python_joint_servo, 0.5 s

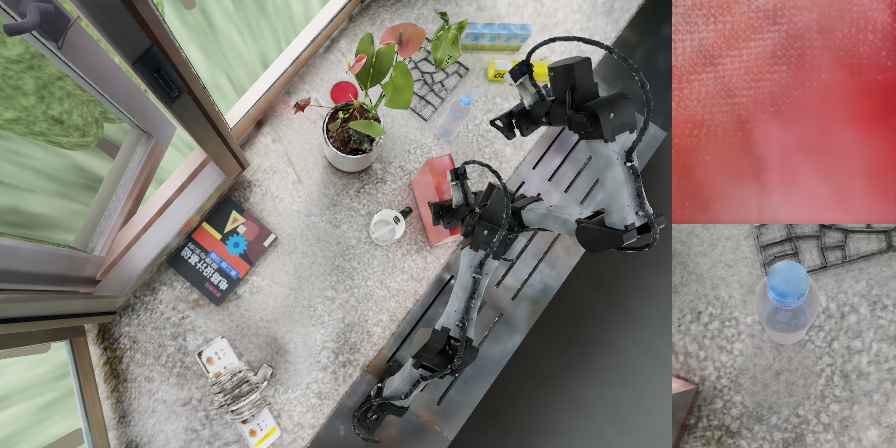R joints -26 67 90 -82 -6 -10, 226 -401 313, 51 -14 -85, -26 -97 0, 92. L joints -75 125 120 -55 -22 -33, 202 -190 178, 48 -34 -81, -59 -81 -1, 93. Camera 273 191 1168, 11 -15 -98, -78 -63 0
right.servo_j([-0.458, 1.167, 1.567, -1.425, -0.104, -0.167])
right.gripper.move(0.092)
left.servo_j([-1.304, 2.190, 2.096, -0.963, -0.386, -0.573])
left.gripper.move(0.093)

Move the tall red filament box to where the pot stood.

right.gripper.move(0.093)
left.servo_j([-1.302, 2.180, 2.092, -0.955, -0.374, -0.581])
left.gripper.move(0.026)
